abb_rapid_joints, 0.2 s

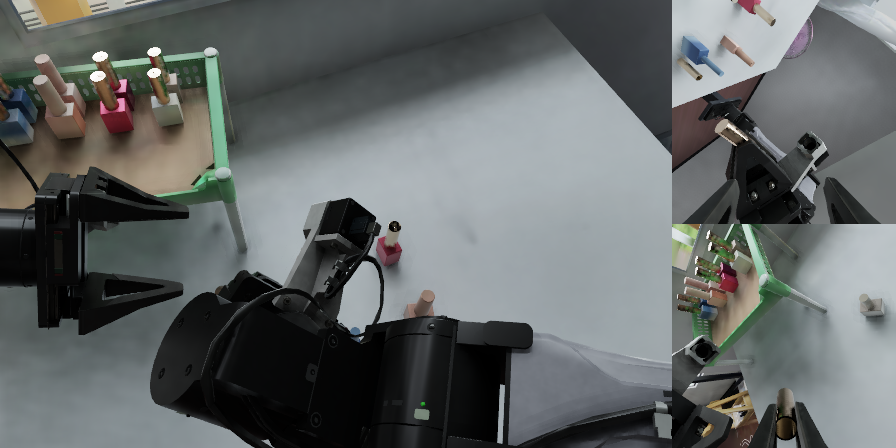R joints 75 91 71 -28 35 90, 198 70 206, 68 39 -62, -20 -71 -67, 14. L joints -7 66 49 -36 70 -77, 223 125 247, 8 -96 -29, 64 -17 75, 63. Camera 24 13 627, 49 -5 -87, -6 -100 3
T_ROB_R: MoveAbsJ [74.6,90.6,71.4,-27.9,34.5,90.0], vmax, fine, tool0;
T_ROB_R: g_MoveTo 14.1;
T_ROB_L: MoveAbsJ [-7.5,66.4,49.3,-36.2,70.2,-76.8], vmax, fine, tool0;
T_ROB_L: g_MoveTo 63.2;

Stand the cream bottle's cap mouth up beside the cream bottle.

T_ROB_R: MoveAbsJ [68.6,108.0,92.4,-61.5,26.4,82.6], vmax, fine, tool0;
T_ROB_R: g_MoveTo 0.0;
T_ROB_L: MoveAbsJ [-6.7,81.4,75.2,-63.3,70.4,-44.8], vmax, fine, tool0;
T_ROB_L: g_MoveTo 63.3;
